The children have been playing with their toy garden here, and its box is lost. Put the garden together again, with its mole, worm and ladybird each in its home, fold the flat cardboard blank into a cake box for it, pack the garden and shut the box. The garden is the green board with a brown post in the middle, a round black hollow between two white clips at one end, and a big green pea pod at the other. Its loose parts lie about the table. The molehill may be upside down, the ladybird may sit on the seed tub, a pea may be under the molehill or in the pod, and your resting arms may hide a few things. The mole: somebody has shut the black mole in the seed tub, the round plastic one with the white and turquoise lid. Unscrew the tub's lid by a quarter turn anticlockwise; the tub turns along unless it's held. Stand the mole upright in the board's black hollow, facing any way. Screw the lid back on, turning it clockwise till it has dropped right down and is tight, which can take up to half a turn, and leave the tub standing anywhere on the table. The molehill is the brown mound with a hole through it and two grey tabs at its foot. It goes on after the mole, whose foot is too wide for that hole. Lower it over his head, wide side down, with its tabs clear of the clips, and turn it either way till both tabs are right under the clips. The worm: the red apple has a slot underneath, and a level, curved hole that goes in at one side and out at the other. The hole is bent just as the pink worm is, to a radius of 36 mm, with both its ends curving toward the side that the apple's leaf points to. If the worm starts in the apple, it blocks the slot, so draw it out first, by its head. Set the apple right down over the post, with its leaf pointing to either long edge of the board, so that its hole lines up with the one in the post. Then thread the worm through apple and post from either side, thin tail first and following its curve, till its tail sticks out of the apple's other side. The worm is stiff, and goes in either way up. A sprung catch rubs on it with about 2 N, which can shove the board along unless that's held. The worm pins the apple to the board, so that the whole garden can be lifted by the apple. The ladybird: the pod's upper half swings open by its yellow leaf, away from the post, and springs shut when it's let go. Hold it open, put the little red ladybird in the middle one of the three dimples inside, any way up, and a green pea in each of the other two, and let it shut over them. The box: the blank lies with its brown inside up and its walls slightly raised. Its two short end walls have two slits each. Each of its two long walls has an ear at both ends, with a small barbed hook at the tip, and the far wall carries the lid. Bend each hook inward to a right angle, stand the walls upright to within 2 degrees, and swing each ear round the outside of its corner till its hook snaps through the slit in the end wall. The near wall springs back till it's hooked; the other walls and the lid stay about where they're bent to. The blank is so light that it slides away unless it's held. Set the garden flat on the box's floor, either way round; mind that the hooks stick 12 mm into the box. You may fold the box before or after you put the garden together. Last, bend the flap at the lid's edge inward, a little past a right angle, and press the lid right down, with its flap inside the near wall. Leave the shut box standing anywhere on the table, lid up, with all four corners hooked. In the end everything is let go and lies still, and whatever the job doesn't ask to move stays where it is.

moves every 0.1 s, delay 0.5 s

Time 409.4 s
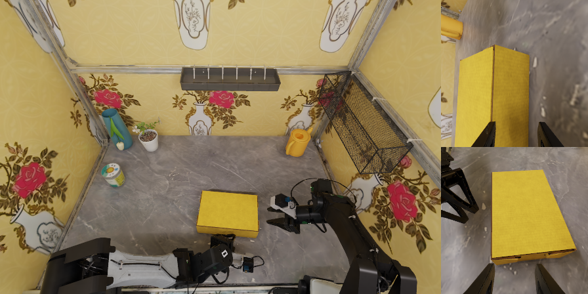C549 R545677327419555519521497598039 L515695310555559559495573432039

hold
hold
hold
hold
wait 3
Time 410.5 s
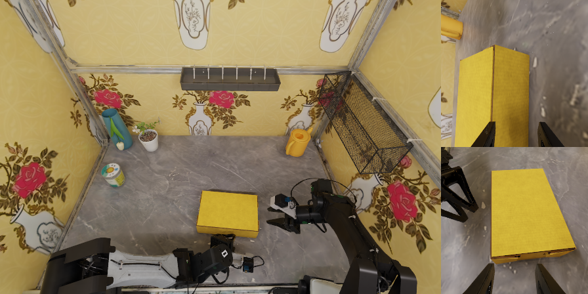C549 R545677327419556519521497598039 L515695310555559559495573432039

hold
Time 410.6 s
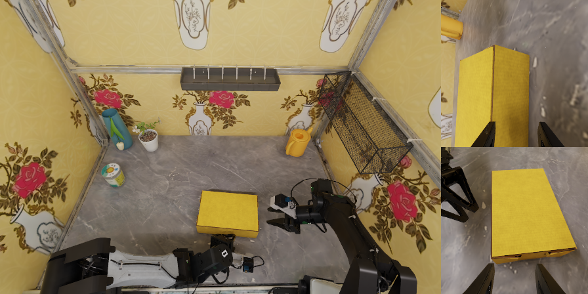C549 R545678327419556519521497598039 L515695310555559559495573432039

done
